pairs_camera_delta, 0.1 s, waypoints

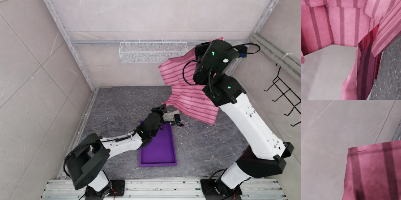R 229 -214 474, 35 -78 52, 41 63 66, 11. L 82 34 697, 43 -65 63, 29 76 58, 11. Camera 801, 0 -64 -77

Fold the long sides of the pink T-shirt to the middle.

R: position x=+15 y=+16 z=+19 rotation rx=-2.1 ry=-6.2 rz=+4.5 grip=-11 | L: position x=-40 y=-26 z=-31 rotation rx=+1.7 ry=-2.1 rz=+6.9 grip=-11
